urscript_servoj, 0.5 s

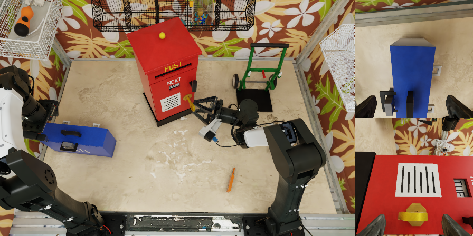R joints 15 118 49 71 -58 -90, 396 -46 145, 28 96 1, -2 0 100, 70. L joints 26 103 100 -84 -4 -59, 303 460 179, 1 9 -100, 99 -10 0, 92. Camera -5 10 855, 45 2 -89, 1 -100 -2
servoj([0.2679, 2.0519, 0.8490, 1.2450, -1.0119, -1.5669]) # right
rq_move(61) # right
servoj([0.4500, 1.7919, 1.7382, -1.4584, -0.0720, -1.0226]) # left
rq_move(1) # left

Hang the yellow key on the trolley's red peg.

servoj([0.3001, 2.0587, 0.8678, 1.2214, -0.9637, -1.5693]) # right
